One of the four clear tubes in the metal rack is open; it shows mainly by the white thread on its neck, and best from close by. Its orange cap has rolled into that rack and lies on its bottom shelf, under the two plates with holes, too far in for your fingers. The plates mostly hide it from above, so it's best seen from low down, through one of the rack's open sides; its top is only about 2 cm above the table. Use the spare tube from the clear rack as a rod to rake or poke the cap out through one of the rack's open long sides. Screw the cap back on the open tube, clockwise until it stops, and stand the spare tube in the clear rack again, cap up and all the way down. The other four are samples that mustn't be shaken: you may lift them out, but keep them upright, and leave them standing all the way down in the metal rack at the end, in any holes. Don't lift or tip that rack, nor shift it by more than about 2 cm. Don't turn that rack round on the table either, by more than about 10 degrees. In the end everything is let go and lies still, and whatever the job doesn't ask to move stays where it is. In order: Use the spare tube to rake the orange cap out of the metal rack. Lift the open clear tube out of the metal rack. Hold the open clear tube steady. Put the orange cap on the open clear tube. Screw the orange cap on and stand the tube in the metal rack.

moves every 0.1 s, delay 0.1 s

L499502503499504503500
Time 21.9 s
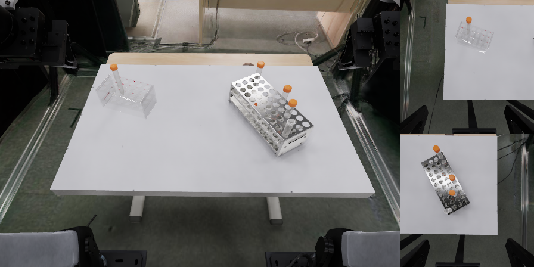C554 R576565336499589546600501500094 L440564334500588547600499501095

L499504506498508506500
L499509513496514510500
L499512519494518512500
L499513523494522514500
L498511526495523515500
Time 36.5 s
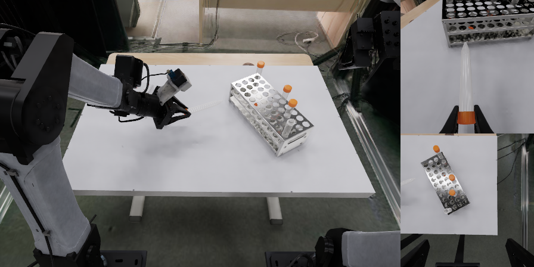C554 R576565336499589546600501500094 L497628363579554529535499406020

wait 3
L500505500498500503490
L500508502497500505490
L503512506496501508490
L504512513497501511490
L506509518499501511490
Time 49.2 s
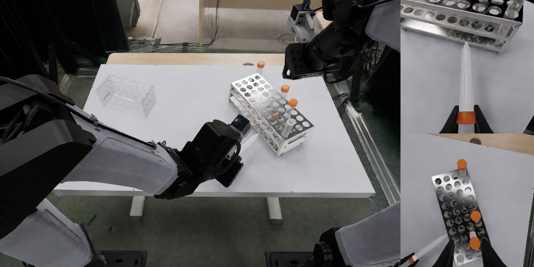C554 R558593363490587548598500520035 L527632330552565554572500431020

L521507518499493501490
L522506518499492501490
L522506519499492501490
L522507518499492502490
L521509517499492502490
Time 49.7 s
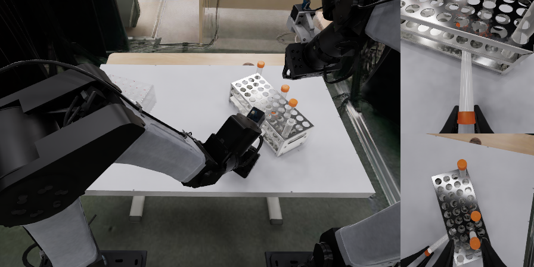C554 R558593363490587548598500520035 L537633336549565558577499436020

L513509512499494502490
L511509511499495502490
L510508510499496503490
L512507510499496502490
L511506509499497502490
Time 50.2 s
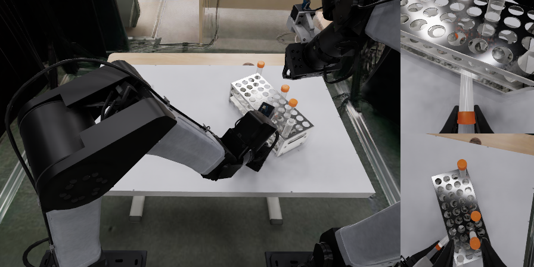C554 R558593363490587548598500520035 L543634341546565560580499440020

L508508507499498502490
L506508507499498503490
L506508507499499502490
L506508508
L505507507
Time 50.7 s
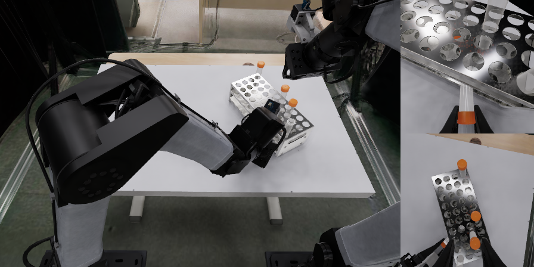C554 R558593363490587548598500520035 L546634343546565561580499440020

L505507506
L506507506
L505507505
L503507504
L501508502
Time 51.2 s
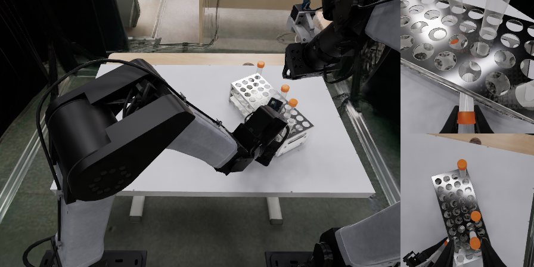C554 R558593363490587548598500520035 L548634344546565561580499440020

L501507502
L501507502
L501507502
L501506502
L500504501
L500502501
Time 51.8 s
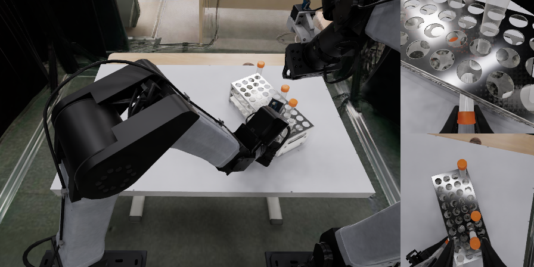C554 R558593363490587548598500520035 L548636345545566560580500440020

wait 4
L498500502500498500490
L497499503
L495499506500496500490
L494499508500494500490
L494499511500493500490
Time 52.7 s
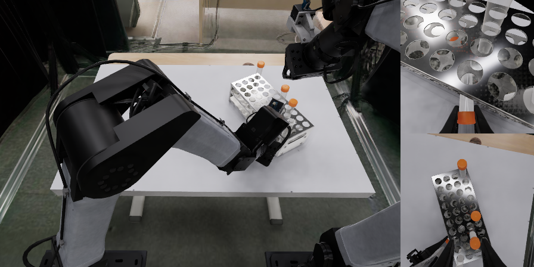C554 R558593363490587548598500520035 L548636345544566560581500441020

L494500512500493500490
L493500512500494500490
L492500512500496500490
L490500512500495500490
L490500512500495500490
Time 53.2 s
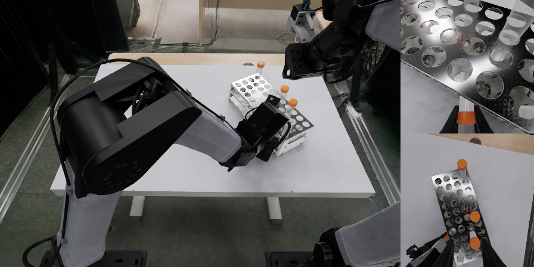C554 R558593363490587548598500520035 L546636349540566563584500446020

L491500512500494500490
L491500512500493500490
L491500512500492500490
L490500512500491500490
L490500511500491500490
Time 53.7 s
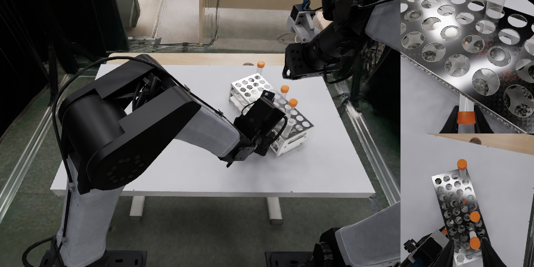C554 R558593363490587548598500520035 L544636353536566565587500451020

L490500511500491500490
L492499508500493499490
L494499506501494499490
L494499500501497499490
L495498495501500499490
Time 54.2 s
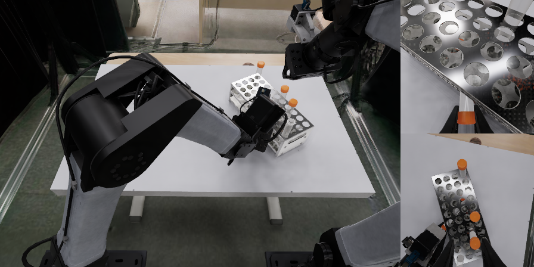C554 R558593363490587548598500520035 L543636355532566568590500457020

L490497488501504499490
L484496483501507499490
L480492480501511499490
L478490480501514499490
L474490483501518499490
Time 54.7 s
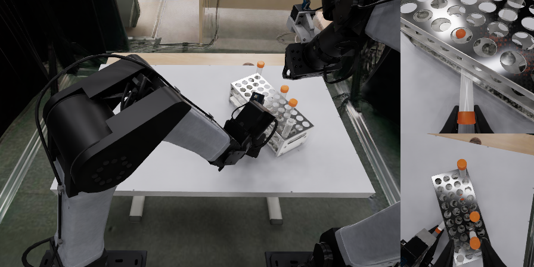C554 R558593363490587548598500520035 L536636350536566566588501452020

L472490485501521499490
L470489487501524499490
L471489486501525499490
L471489488501528499490
L473487490502530498490
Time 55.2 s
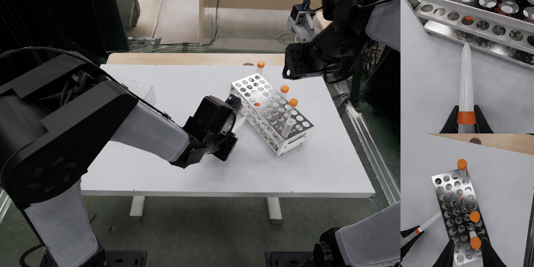C554 R558593363490587548598500520035 L522636348546569556577501437020

L473484498503532497490
L472485501503534496490
L476486506503534494490
L482483511505534490490
L496486504504528491490
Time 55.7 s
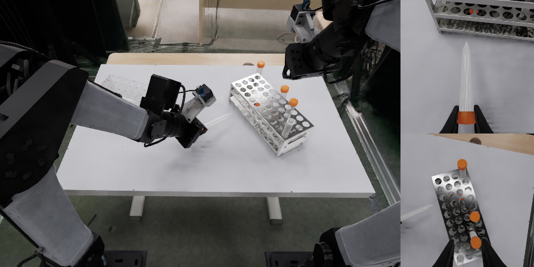C554 R558593363490587548598500520035 L506632354561567543557500418020

L497493499503525491490
L497495497502522492490
L495493502502520492490
L493492504502516492490
L497493500501513493490
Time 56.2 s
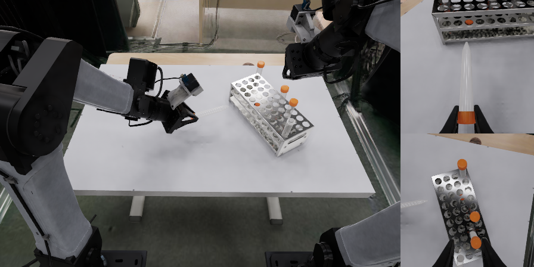C554 R558593363490587548598500520035 L501630362574560531539500408020

L500495497500510494490
L501496496499507495490
L500495498499506496490
L500495500500505496490
L499495501500504496490
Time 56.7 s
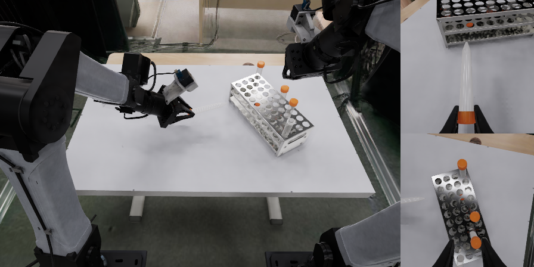C554 R558593363490587548598500520035 L499629364577558527533501405020

L498496500499504495490
L499496498499504495490
L501496496499504496490
L503496493499504496490
L504495493499504496490
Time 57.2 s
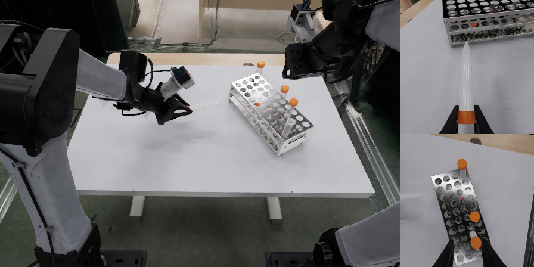C554 R558593363490587548598500520035 L497629367577557527532501405020

L504495494499503496490
L504495494499503496490
L503496495499503497490
L502497496500502498490
L501498498
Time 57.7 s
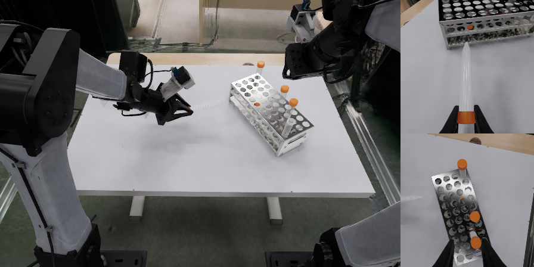C554 R558593363490587548598500520035 L498628365579556524530500404020

hold
hold
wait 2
L499502502499499502490
L500505503498499505490
L501508508497499508490
